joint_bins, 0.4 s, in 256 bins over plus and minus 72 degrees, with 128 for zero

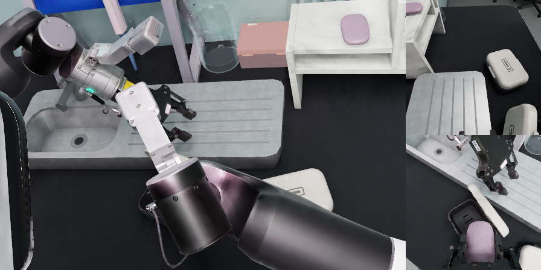R joints 38 24 -64 -122 95 49 -74, 364 56 144, 56 37 -74, 57 -82 1, 43. L joints -63 35 66 -64 -22 16 -68, 503 83 112, 1 -67 -74, -100 -2 0, 41. Camera -5 -189 760, 57 28 -77, 18 -96 -22

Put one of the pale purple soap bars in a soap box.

129 127 124 129 127 125 129 0 128 128 128 128 127 128 128 147
